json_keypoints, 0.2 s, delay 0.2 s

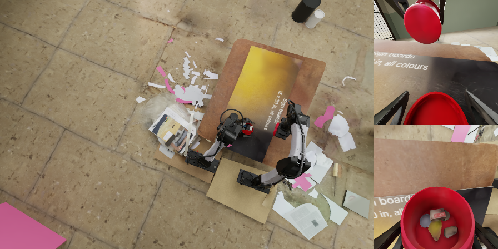R 361 -198 131, -2 -21 -98, -100 8 0, 84. L 330 -50 26, 12 -99 -13, -99 -10 -13, 91. Camera -25 300 1239, 19 7 -98, 35 -94 0
{"right": {"points": [363.1, -173.0, 248.1, 413.1, -201.9, 130.7, 309.0, -193.5, 130.7]}, "left": {"points": [315.7, 68.4, 41.0, 275.2, -55.4, 18.6, 384.5, -44.2, 33.3]}}

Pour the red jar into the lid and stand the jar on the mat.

{"right": {"points": [363.1, -173.0, 248.3, 403.5, -201.1, 130.8, 318.6, -194.3, 130.9]}, "left": {"points": [313.0, 80.0, 61.4, 275.1, -44.7, 38.1, 384.8, -31.1, 54.9]}}
